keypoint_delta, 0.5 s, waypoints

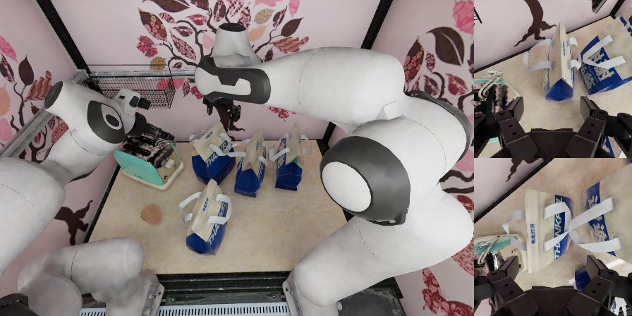R -70 507 630, -17 98 11, 84 21 -50, 85. L -266 507 542, 39 80 46, 85 -12 -51, 72. Camera 881, -1 76 65, 100 1 0

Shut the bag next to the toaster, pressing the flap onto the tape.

done
